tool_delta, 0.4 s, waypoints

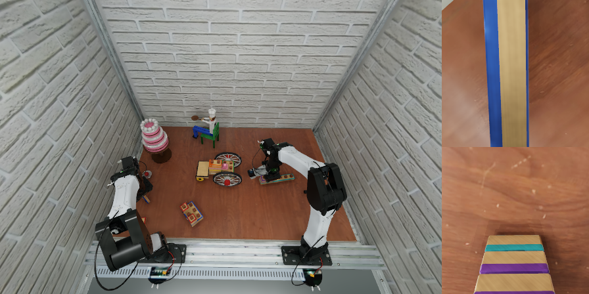R 254 842 458, -1 100 1, -17 -1 99, 31. L -357 800 349, -21 97 16, 66 2 75, 40. Camera 889, 1 79 62, 100 -1 0

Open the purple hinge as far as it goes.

R501500505500501501469 L498498506500500498499
